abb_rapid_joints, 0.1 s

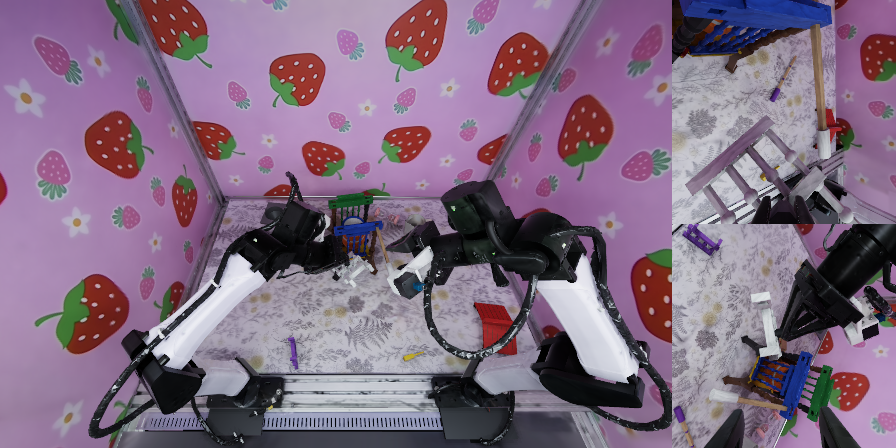R joints 47 79 118 -84 -13 -85, 174 -67 417, 31 65 -69, 56 46 69, 45. L joints -38 76 84 -54 18 -49, 243 42 306, 30 -66 -68, -7 -73 68, 14. Camera -124 55 882, 64 0 -77, 0 -100 -1
T_ROB_R: MoveAbsJ [47.3,78.9,117.8,-84.4,-12.5,-84.8], vmax, fine, tool0;
T_ROB_R: g_MoveTo 45.3;
T_ROB_L: MoveAbsJ [-38.5,76.4,84.0,-54.0,18.2,-49.1], vmax, fine, tool0;
T_ROB_L: g_MoveTo 13.7;

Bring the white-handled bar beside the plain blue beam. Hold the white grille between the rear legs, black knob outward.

T_ROB_R: MoveAbsJ [50.0,79.9,116.0,-84.3,-9.7,-90.1], vmax, fine, tool0;
T_ROB_R: g_MoveTo 44.9;
T_ROB_L: g_MoveTo 0.0;
